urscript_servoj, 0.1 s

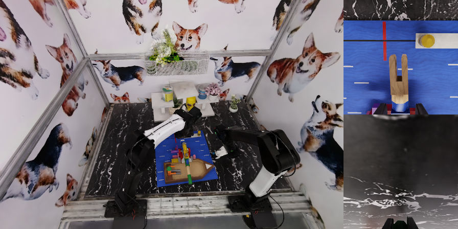R joints 16 99 53 -51 25 -76, 257 -299 27, 2 -43 -90, 100 8 -1, 12. L joints -46 120 108 -66 -13 -50, 339 7 129, 29 2 -96, 11 -99 1, 30. Camera -145 74 863, 66 -1 -75, -3 -100 -2
servoj([0.2816, 1.7195, 0.9213, -0.8918, 0.4383, -1.3224]) # right
rq_move(221) # right
servoj([-0.8018, 2.0929, 1.8849, -1.1576, -0.2190, -0.8780]) # left
rq_move(170) # left

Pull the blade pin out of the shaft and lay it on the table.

servoj([0.2813, 1.7392, 0.9108, -0.8421, 0.4344, -1.3225]) # right
rq_move(255) # right
rq_move(174) # left
